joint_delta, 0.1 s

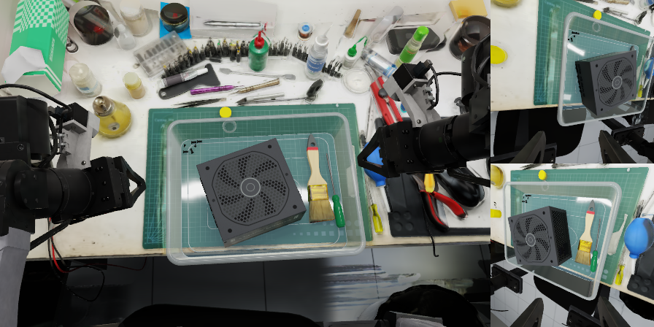R joints -10 84 84 -84 -27 -16, 270 -193 220, 16 44 -88, 16 -89 -42, 55. L joints 4 69 73 -77 23 -9, 235 184 219, 27 -36 -89, 11 -91 40, 54. Camera 63 12 812, 33 -1 -94, -3 -100 0

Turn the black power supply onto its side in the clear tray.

R535582425523341413499 L447456329667663342499
